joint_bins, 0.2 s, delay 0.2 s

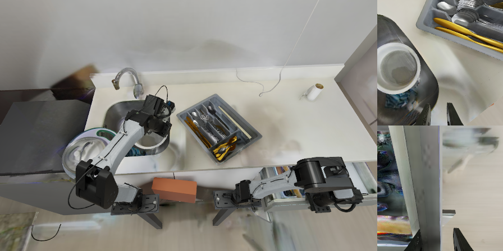R joints -95 122 69 -37 -1 -5, -29 -587 128, 2 -1 -100, -100 0 -2, 34. L joints -24 76 66 -51 6 10, 289 80 365, 39 -29 -87, -58 -81 0, 20. Camera -196 -1 1122, 55 -3 -84, -5 -100 0

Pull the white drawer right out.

117 128 129 128 128 117 0 128 128 128 128 128 128 57
